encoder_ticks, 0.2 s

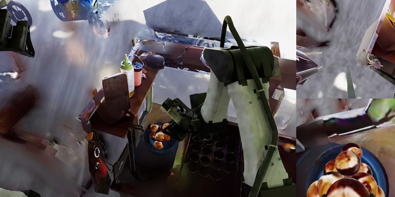R joints 7 142 49 42 -32 -33, 402 -89 -133, 47 60 -65, 78 -62 -1, 41. L joints 12 76 98 -85 6 12, 269 269 304, 47 0 -88, -2 -100 -1, 92. Camera -130 -11 542, 72 -1 -70, -4 -100 -3
2127,3661,2610,2521,1684,1676,41,2181,2915,3163,1081,2117,2182,92

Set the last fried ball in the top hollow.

2152,3691,2655,2510,1708,1707,40,2181,2915,3163,1081,2117,2182,92
